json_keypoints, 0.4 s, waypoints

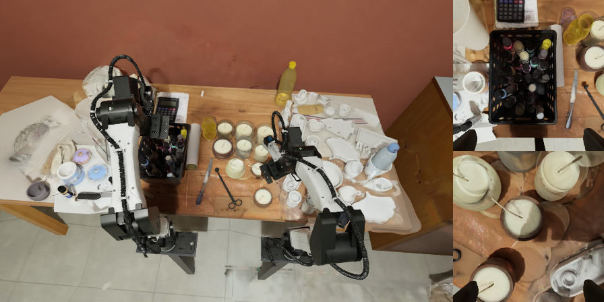R 260 -151 124, 30 21 -93, 55 -84 -2, 94. L 276 265 314, 47 0 -88, 0 -100 0, 94. Camera -191 6 968, 52 2 -85, 6 -100 1
{"right": {"points": [224.2, -176.4, 236.2, 228.6, -103.4, 125.3, 290.7, -198.9, 123.4]}, "left": {"points": [219.5, 265.1, 420.1, 275.7, 208.4, 313.9, 275.6, 322.4, 314.2]}}

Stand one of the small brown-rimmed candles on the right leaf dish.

{"right": {"points": [245.1, -158.0, 192.7, 248.4, -81.4, 84.3, 319.8, -170.3, 83.5]}}
